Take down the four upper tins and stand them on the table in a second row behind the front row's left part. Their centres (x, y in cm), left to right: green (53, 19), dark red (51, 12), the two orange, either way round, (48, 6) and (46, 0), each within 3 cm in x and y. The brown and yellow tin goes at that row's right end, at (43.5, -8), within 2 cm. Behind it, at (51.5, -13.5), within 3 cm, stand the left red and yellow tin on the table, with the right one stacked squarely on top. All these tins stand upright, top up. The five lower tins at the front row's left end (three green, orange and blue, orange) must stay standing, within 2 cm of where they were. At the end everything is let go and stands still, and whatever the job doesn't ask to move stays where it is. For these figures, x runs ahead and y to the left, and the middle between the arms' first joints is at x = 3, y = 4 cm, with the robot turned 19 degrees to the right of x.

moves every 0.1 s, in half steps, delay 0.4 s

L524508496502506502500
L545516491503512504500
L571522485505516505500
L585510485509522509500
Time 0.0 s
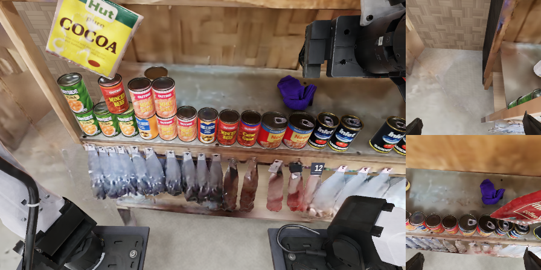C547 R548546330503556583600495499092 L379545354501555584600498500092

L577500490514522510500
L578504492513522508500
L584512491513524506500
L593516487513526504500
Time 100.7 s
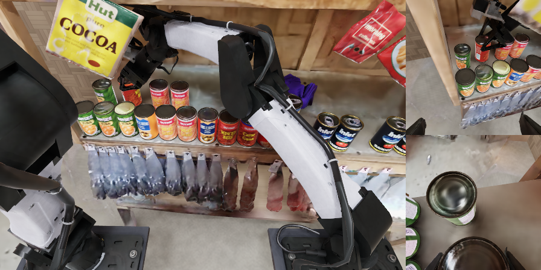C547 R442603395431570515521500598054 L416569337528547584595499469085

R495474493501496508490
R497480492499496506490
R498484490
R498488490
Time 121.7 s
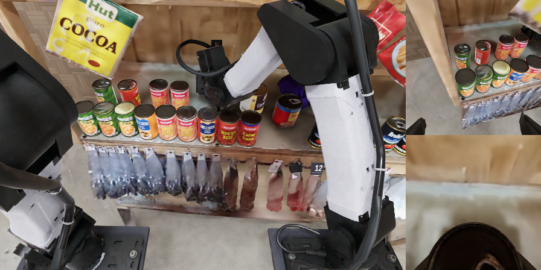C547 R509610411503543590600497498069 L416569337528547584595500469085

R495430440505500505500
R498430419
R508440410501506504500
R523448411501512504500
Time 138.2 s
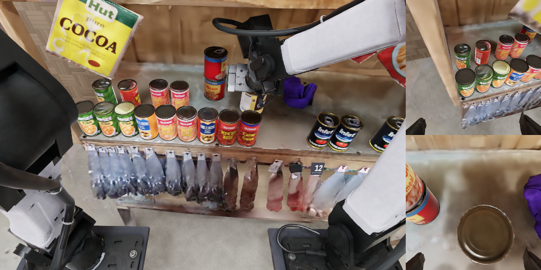C547 R533598385510567574599498488091 L416569337528547584595500469085

hold
hold
R509516505494502501500
R518530511490504502500
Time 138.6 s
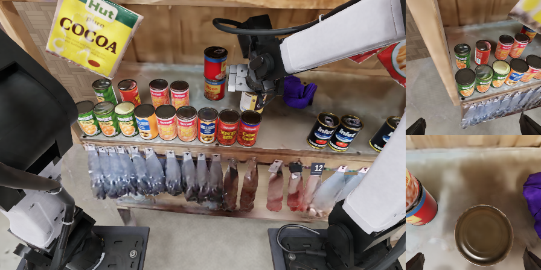C547 R534598386511568573599498487091 L416569337528547584595500469085

R519540519490504502500
R511536520492502501500
R503528520
R501516520
R501510520
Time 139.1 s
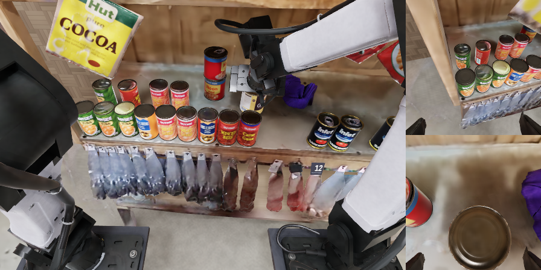C547 R536601387512570570599498485091 L416569337528547584595500469085

R499508518
R499508518
R499510516
R501508518
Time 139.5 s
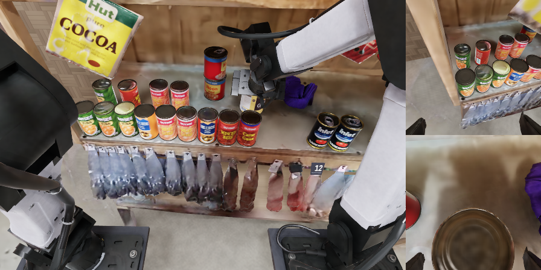C547 R538606390513573567599497484091 L416569337528547584595500469085

R498506514
R498502510
R497498507
R497498507
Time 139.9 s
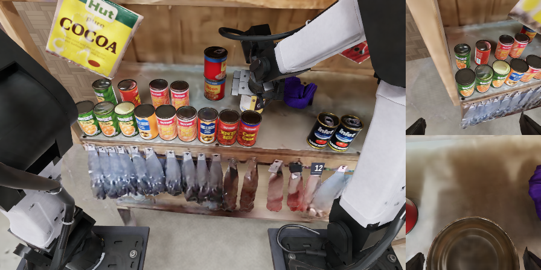C547 R538608392513573568599498483091 L416569337528547584595500469085

R497496507
R499496506
R498498502
hold
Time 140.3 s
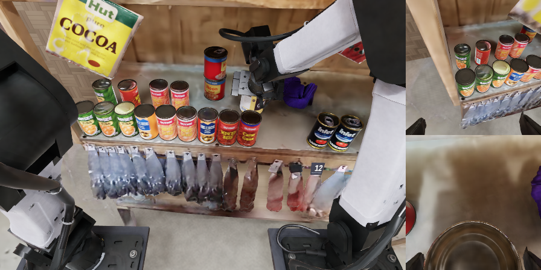C547 R538609393513573567599498483091 L416569337528547584595499469085

hold
hold
hold
R493476505507498503471
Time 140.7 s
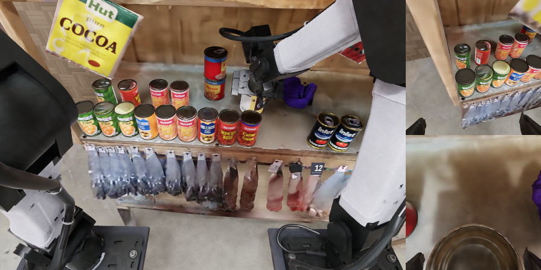C547 R538609394512572568599498484091 L416569337528547584595500469085

R486452512513498504471
R485436510513498504487
R485420510515498506489
R481418497515492504489
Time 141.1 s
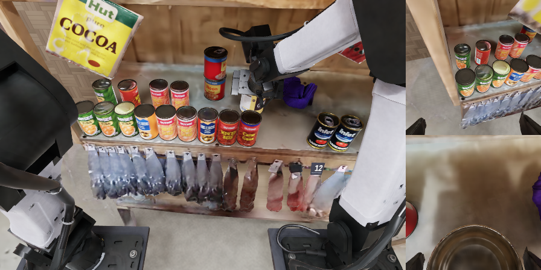C547 R538609394512572569599498485091 L416569337528547584595500469085

R475418484515488504489
R450414479516476501490
R431420470512468502490
R415426475512460502490
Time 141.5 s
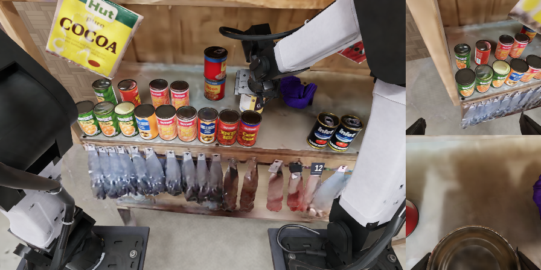C547 R538609393512573568599498485074 L416569337528547584595500469085

R412428483513458504490
R426428493515466504490
R424442496512464502490
R417454499510460502490
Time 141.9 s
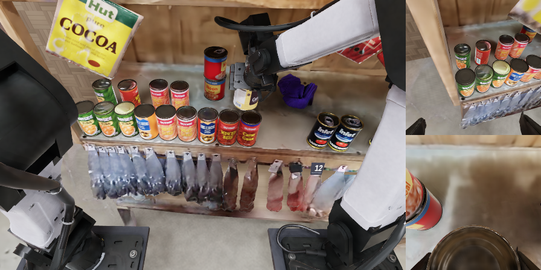C547 R530601391503571571600499497074 L416569337528547584595500469085

R428454503511466504490
R420460506513464504490
R412466508513460504490
R411474512513460504490
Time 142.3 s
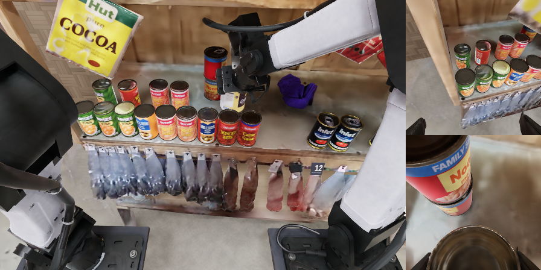C547 R520601388490572569599498517074 L416569337528547584595500469085

R413476516511460506490
R438484518507472505490
R456490519505480503490
R468486517505488503490
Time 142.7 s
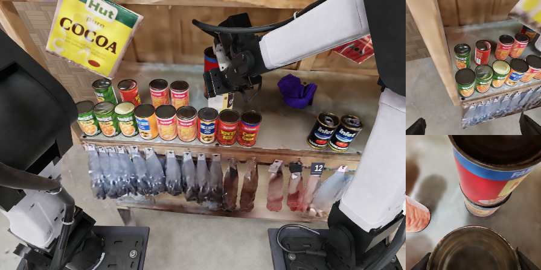C547 R510602387478572566594498534074 L416569337528547584595500469085

R476482514507492505490
R482478513509494505490
R485480510507496505490
R487486508507498505490
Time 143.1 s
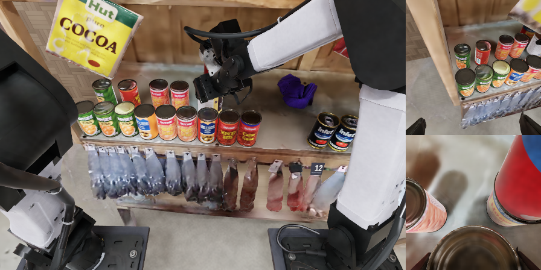C547 R503607388470574560589498546074 L416569337528547584595500469085

R489492506505498505490
R490498504
R494502499
R493502495
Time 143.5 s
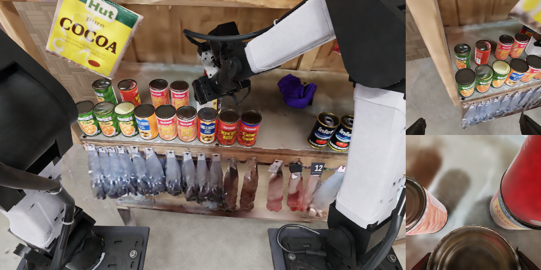C547 R503608389469574560588498548074 L416569337528547584595500469085

R495502493
R497502492
R497502492
R496502490
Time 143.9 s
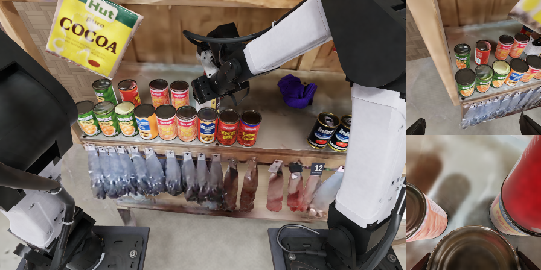C547 R502608390468572561588498548074 L416569337528547584595500469085

R497502492
R497502492
R499502492
R499502492
